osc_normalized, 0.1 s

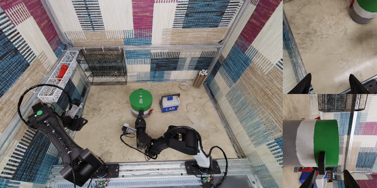R 284 69 142, 100 4 2, -2 -2 100, 46. L 218 397 261, 52 -24 -82, -43 -90 0, 66. Camera -113 60 882, 63 -1 -78, -3 -100 -1

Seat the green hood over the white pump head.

[-0.016, -0.005, 0.091, 0.011, -0.002, -0.004, -0.29, 0.000, 0.000, 0.000, 0.000, 0.000, 0.000, -0.45]
